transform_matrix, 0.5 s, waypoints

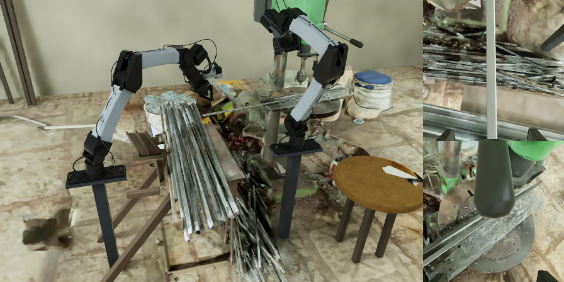R 226 -441 291, 58 -58 -57, -50 -81 32, 66. L 257 -88 103, 9 -53 -84, -99 -15 -1, 57. Camera -1092 251 686, 84 -22 -50, -25 -97 0
right matrix: 0.647 -0.496 0.579 0.226 -0.099 -0.808 -0.581 -0.441 0.756 0.319 -0.572 0.291; gripper: 0.066
left matrix: 0.117 -0.989 0.088 0.257 -0.834 -0.147 -0.533 -0.088 0.540 -0.011 -0.842 0.103; gripper: 0.057

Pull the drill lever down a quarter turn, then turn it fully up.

done
